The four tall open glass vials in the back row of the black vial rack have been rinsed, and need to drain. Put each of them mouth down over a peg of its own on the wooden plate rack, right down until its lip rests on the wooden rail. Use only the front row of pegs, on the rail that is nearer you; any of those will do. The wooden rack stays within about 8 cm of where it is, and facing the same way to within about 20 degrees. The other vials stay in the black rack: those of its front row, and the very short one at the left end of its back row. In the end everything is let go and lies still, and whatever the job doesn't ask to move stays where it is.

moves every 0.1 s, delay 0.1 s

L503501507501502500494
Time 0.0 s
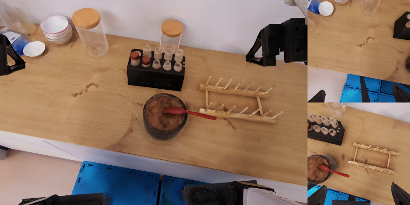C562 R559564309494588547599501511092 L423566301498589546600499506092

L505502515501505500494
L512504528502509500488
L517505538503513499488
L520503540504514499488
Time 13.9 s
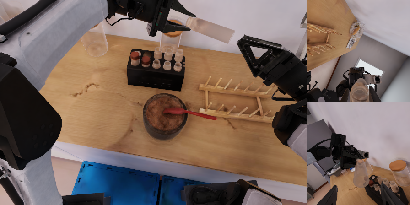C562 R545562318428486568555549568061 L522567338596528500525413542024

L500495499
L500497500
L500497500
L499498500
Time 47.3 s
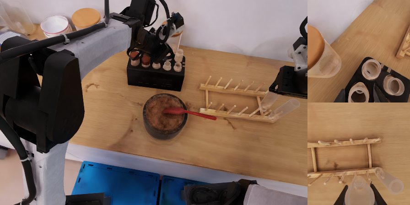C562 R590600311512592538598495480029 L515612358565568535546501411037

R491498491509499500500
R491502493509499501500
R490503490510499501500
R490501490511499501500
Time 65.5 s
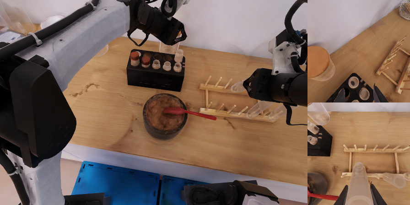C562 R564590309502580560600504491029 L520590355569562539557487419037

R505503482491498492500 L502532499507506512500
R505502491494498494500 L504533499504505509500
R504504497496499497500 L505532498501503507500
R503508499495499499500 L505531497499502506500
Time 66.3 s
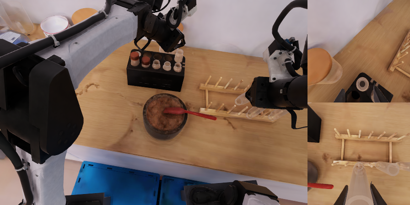C562 R566595304506588547600496493029 L521598357564564542553502415037

R500506502497500501500 L505528495496501503500
R500505501 L505525495496501502500
R499503500 L504521494497501502500
L503518494497501502500
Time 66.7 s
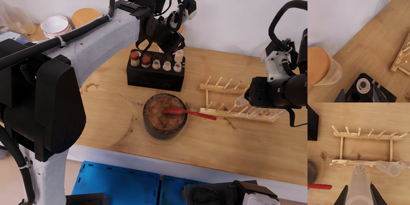C562 R566596304506589545600496494029 L522600358564565542553502415037

L503518493496501502500
L503517493496501502500
L503517493496501502500
L502516494497500501500
L501512496
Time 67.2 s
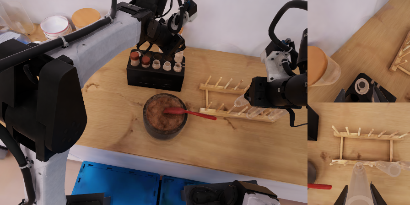C562 R566596304506589545600496494029 L522603356563566540552501415037

L500505499
hold
L500498501
L500498501
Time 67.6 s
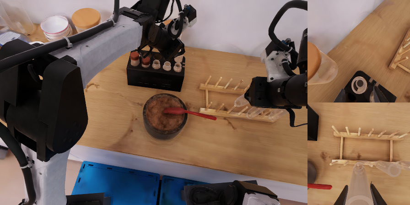C562 R566596304506589545600496494029 L522605356563567539552501415037

hold
hold
hold
R500502500 L500501500
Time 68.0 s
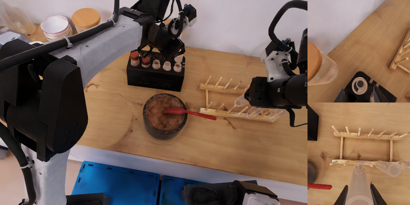C562 R566596304506589545600496494029 L522605356563567540553501415037

R500503500498500501500 L500502499499500500500
R500507500497500501500 L501506500
R499509501496500501500 L502509500
R500511502495500502500 L503513501
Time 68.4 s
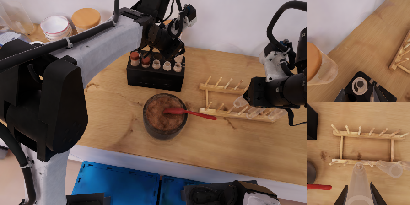C562 R566598305506590543600497494029 L523605356563566540553501415037

R500513503494500502500 L504516501
R500516504494500502500 L505517500
R501517505493500502500 L505516500
R501519506493500502500 L504512500
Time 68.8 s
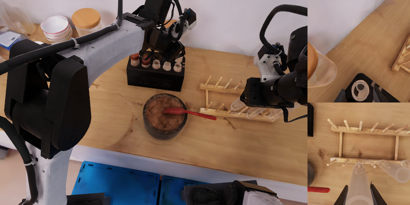C562 R566603306504593535600498494029 L524609357563566540553500415037

R501519506493500502500 L502509500
R501514505495500501500 L501506500
R501512504496500501500 L501505500
R501509504 L501504500
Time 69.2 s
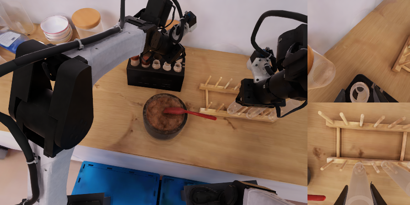C562 R567609307502596528600500494029 L524610357563567539553500415037

R501509503497500501500 L501504500
R501509502497500501500 L501504499
R501509501497500501500 L501503499
R501507502498500500500 L501503499
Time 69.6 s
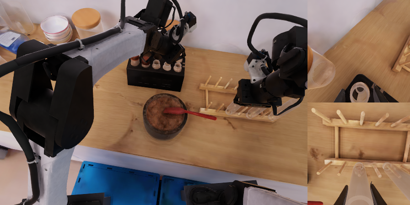C562 R567612308501597525600500494029 L524611357563567539553500415037

R501507502498500500500 L500502500
R501506501 L500502500
R501504500
hold
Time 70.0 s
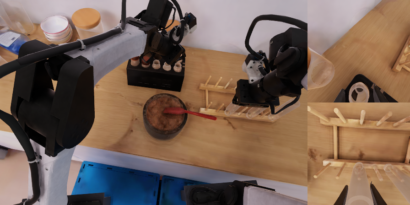C562 R567614309501597523600501494029 L524612357563567539553500415037

hold
hold
hold
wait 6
R500500500499500500531 L500499500500501500494
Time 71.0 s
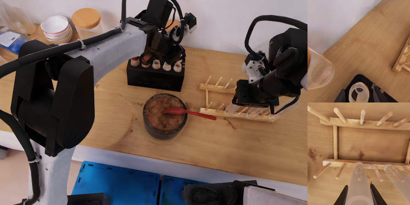C562 R567614309501597523600500494029 L524612357563567539553500415037

R500500500499500500531 L500499500500501500494
R500500500500500500517 L500499500500500500488
L500499500500500500488
L500499500500500500488
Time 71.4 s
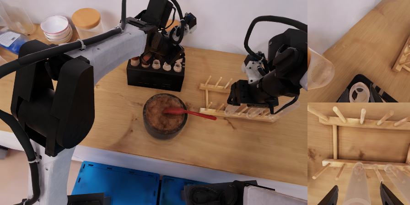C562 R567614309501597523600501494059 L524612357563567539553500415027

L500499500500500500494
L500499500500500500494
L500499500500500500494
L500499500500500500504
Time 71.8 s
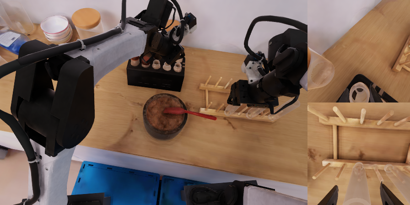C562 R567614309501597523600501494059 L524612357563567539553500415027

R500492500 L501489503502501499500
R500486500 L503479505503500499500
R500469502 L503466505504500498500
R501450508504500500500 L503455505506500497500
R502450517509502501500 L501448502507500497500
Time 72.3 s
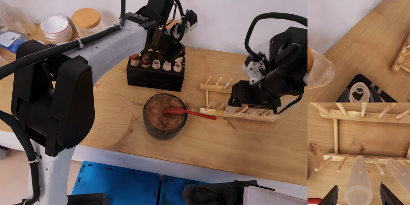C562 R566609306500598518600501494059 L525608357563568538553499415027

R501460521511503502500 L500441500508500496500
R499476524513505505500 L499431499511500495500
R497484528516507508500 L498421497514500493500
R498489522513507507500 L499428497513500493500
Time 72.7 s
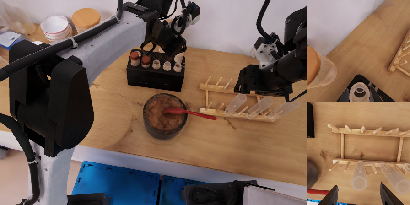C562 R567600315499595532600504494059 L524601357563567539553500415027

R497492518512507509500 L498428495512500492500
R496493520513508510500 L497431493511499492500
R496492523516508512500 L498435491505497488500
R495491522516508513500 L499436489500496484500
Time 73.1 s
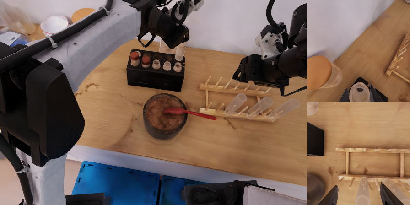C562 R566598323495588546599512489059 L524589356566561544554503416027

R495489521516507514500 L500446489493494481500
R495487520516506514500 L501456490488494479500
R495486519516505515500 L501462490485493479500
R495484518516504515500 L501463490484493479500
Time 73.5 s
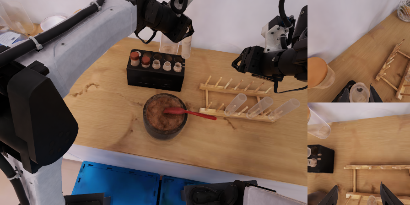C562 R566595332489577563596524488059 L526584353572557540558484420027

R495482516516503515500 L499463492483493479500
R494481514516502515500 L498463492482493479500
R494479512516501516500 L498462492482493479500
R494478510516500516500 L499462492482493479500
